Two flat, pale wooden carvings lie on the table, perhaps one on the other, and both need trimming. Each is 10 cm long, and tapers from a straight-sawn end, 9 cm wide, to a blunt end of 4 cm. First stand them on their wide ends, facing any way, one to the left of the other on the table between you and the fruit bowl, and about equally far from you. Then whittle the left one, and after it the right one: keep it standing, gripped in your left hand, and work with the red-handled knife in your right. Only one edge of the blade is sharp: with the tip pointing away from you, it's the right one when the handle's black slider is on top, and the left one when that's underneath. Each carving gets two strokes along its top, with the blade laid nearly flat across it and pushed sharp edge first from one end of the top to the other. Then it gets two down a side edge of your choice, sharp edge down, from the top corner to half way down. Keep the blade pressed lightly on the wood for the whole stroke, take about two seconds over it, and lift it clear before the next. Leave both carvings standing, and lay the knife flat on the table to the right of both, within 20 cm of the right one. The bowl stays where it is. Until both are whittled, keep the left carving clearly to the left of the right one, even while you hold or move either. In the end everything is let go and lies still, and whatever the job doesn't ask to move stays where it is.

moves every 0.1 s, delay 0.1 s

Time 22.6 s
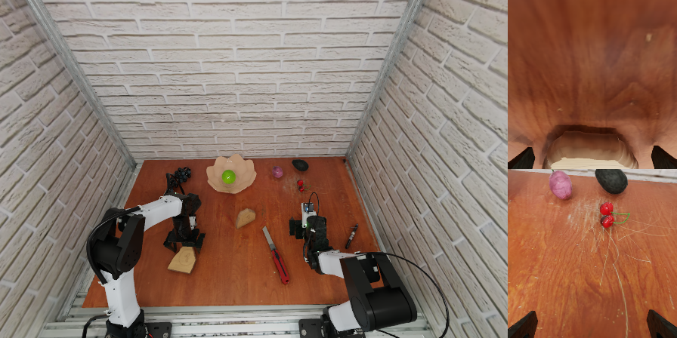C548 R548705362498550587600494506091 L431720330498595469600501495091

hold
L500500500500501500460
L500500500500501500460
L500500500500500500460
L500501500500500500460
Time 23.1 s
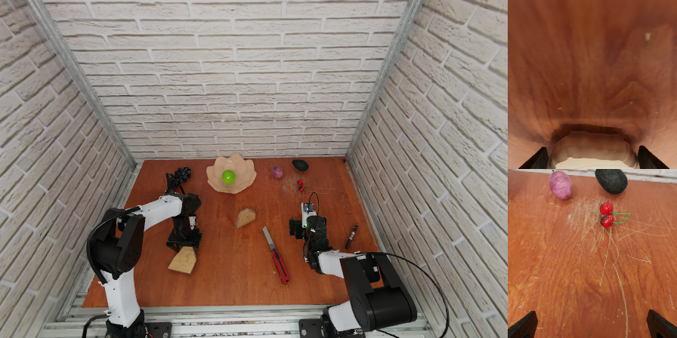C548 R548705362498550587600494506091 L430720330497595469600501494070

L500500500500500500460
L500500500500500500460
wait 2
L501487500
L501474501502500499490
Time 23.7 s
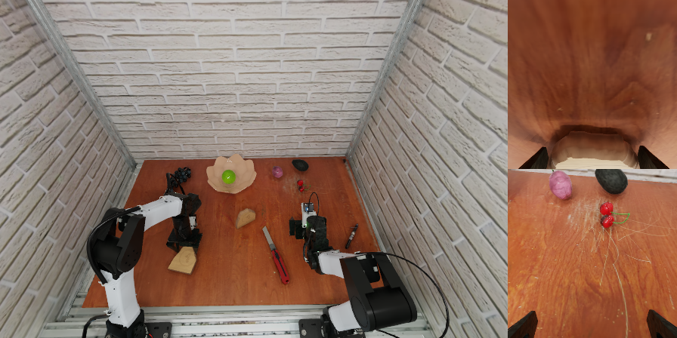C548 R548705362498550587600494506091 L430720330497595469600501494070

L502460505507499499490
L503450509512498498490
L505445514519497497490
L506447518524495497490
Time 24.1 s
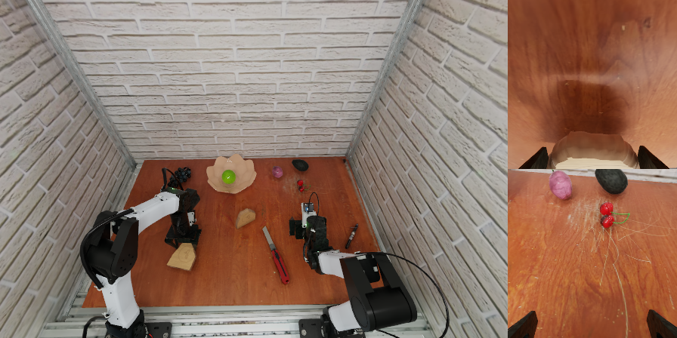C548 R548705362498550587600494506091 L431709333500597477600499495070

L506457520526494497490
L507465523528494498490
L507476525529493498490
L507483527530493498490
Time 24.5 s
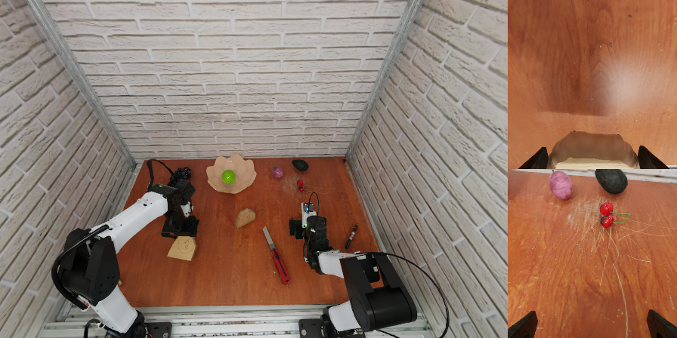C548 R548705362498550587600494506091 L433698337502600500600498498070

L508486530532493497490
L509486534534493496490
L510484538536493495490
L510481540537492494490
